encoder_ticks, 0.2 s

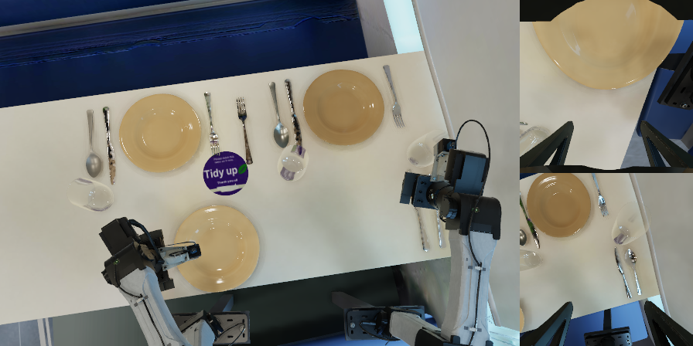R joints -10 87 90 -73 0 0, 324 -285 224, 32 -6 -95, -17 -99 0, 92. L joints 33 77 55 -69 2 110, 176 336 100, 1 -5 -100, -97 -23 1, 92. Camera 188 97 1196, 18 -1 -98, -3 -100 0
1935,3043,3071,1212,2049,2046,92,2425,2925,2677,1259,2075,3298,92

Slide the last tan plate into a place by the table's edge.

1935,3043,3071,1212,2049,2046,92,2428,2927,2659,1278,2075,3295,92
